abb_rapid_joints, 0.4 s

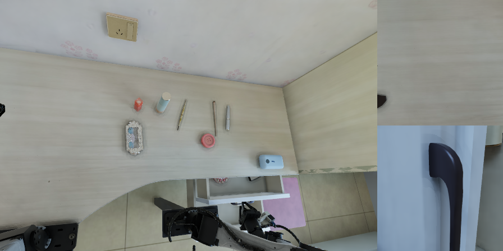R joints -110 128 48 -17 -41 -19, 15 -516 -98, 65 -15 -75, -75 0 -66, 33. L joints 12 77 98 -84 7 12, 279 269 309, 47 -2 -88, -4 -100 1, 93. Camera 146 8 705, 27 -32 -91, -4 -95 32
T_ROB_R: MoveAbsJ [-109.6,127.8,48.2,-16.6,-41.5,-18.9], vmax, fine, tool0;
T_ROB_R: g_MoveTo 32.9;
T_ROB_L: MoveAbsJ [12.1,77.4,98.5,-83.6,6.8,12.1], vmax, fine, tool0;
T_ROB_L: g_MoveTo 93.1;

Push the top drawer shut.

T_ROB_R: MoveAbsJ [-95.4,125.3,40.5,4.2,-47.6,4.4], vmax, fine, tool0;
T_ROB_R: g_MoveTo 32.8;
T_ROB_L: g_MoveTo 93.2;
